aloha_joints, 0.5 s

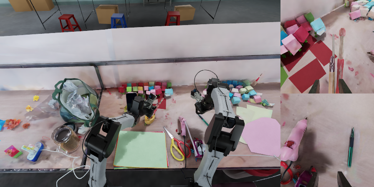R joints -18 117 108 -75 -7 -43, 403 -342 145, 14 7 -99, 42 -91 -1, 30. L joints -27 116 69 19 18 9, 472 -64 117, 62 -65 -45, -72 -69 0, 30. Camera -78 12 860, 67 1 -74, -1 -100 -2
[-0.465, 2.024, 1.205, 0.333, 0.307, 0.154, 0.32, -0.313, 2.040, 1.886, -1.305, -0.115, -0.746, 0.33]

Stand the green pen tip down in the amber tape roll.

[-0.429, 1.890, 1.074, 0.313, 0.324, 0.170, 0.32, -0.384, 2.071, 1.815, -1.232, -0.119, -0.814, 0.33]
